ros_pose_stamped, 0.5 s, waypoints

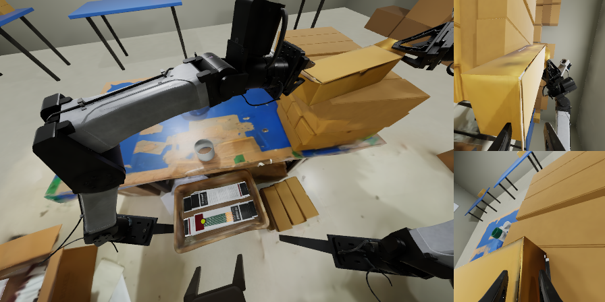R 517 -434 348, 71 64 -29, 36 -68 -64, 34. L 384 -144 350, 46 -86 -22, 9 -20 98, 36. Camera 31 17 528, 52 8 -85, 8 -100 -4
right_pose: {position: {x: 0.5165, y: -0.4342, z: 0.3482}, orientation: {x: -0.802, y: -0.003, z: -0.445, w: 0.399}}
right_gripper: {position: 0.0336}
left_pose: {position: {x: 0.3838, y: -0.1437, z: 0.3499}, orientation: {x: 0.758, y: 0.183, z: 0.158, w: 0.606}}
left_gripper: {position: 0.0358}

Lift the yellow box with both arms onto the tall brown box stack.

right_pose: {position: {x: 0.5165, y: -0.4342, z: 0.3482}, orientation: {x: -0.804, y: -0.004, z: -0.441, w: 0.399}}
right_gripper: {position: 0.0454}
left_pose: {position: {x: 0.3762, y: -0.1475, z: 0.3408}, orientation: {x: 0.768, y: 0.192, z: 0.146, w: 0.593}}
left_gripper: {position: 0.0464}
